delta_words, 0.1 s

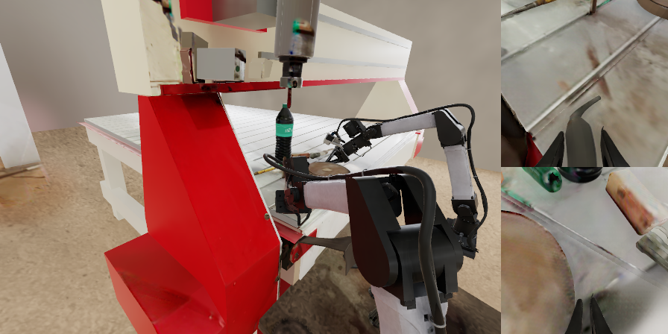R 373 391 1061, -72 66 21, 22 -7 97, 6. L 121 387 659, 0 58 81, 100 0 0, 33. Camera 605, 0 37 93, 100 0 0

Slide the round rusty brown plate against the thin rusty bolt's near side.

R left 16 down 3 near 36 tipnear 3 ccw 5 tipleft 2 open 1 L right 0 close 5
